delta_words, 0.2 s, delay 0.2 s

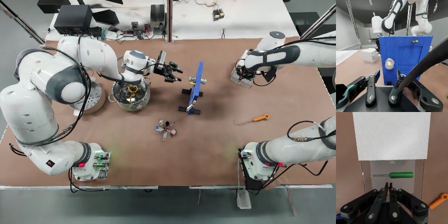R 512 823 557, 0 100 -1, 85 0 -52, 5. L 76 730 514, 94 28 -20, -20 0 -98, 56. Camera 935, -1 94 35, 100 1 0

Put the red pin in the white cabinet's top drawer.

R right 0 tipaway 0 open 13 L right 0 open 1
